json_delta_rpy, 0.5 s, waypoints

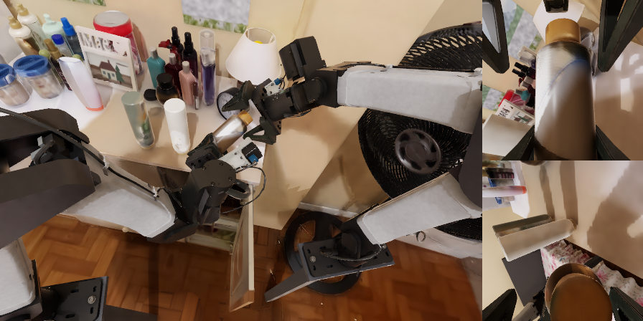R 298 -96 148, 21 76 -62, -26 -56 -78, 91. L 270 -43 107, 96 -24 -16, -27 -54 -80, 51. Camera -82 5 557, 55 -18 -82, -18 -98 9

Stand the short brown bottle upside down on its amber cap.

{"right": {"position": {"x": -24.9, "y": -77.2, "z": 91.3}, "rotation": {"roll": -6.3, "pitch": -6.3, "yaw": -7.5}, "grip": 1.00}, "left": {"position": {"x": 6.1, "y": -8.2, "z": 19.1}, "rotation": {"roll": 29.4, "pitch": 3.0, "yaw": -2.1}, "grip": 0.11}}
